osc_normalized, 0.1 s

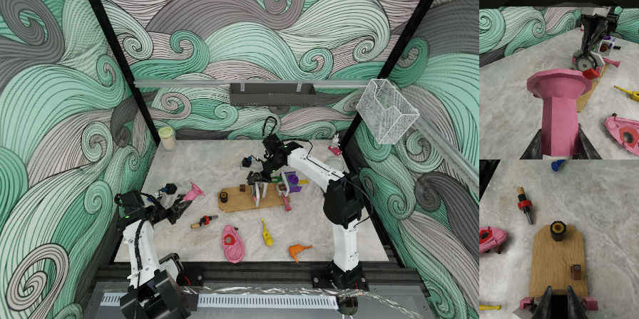R 352 29 155, -11 70 -70, 99 15 -1, 16. L 231 274 194, 66 -66 -36, -71 -71 1, 35. Camera -132 66 861, 65 1 -76, 1 -100 0

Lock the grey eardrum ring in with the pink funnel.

[0.000, -0.014, 0.000, -0.003, -0.003, 0.001, 1.00, 0.000, 0.000, 0.000, 0.000, 0.000, 0.000, 1.00]
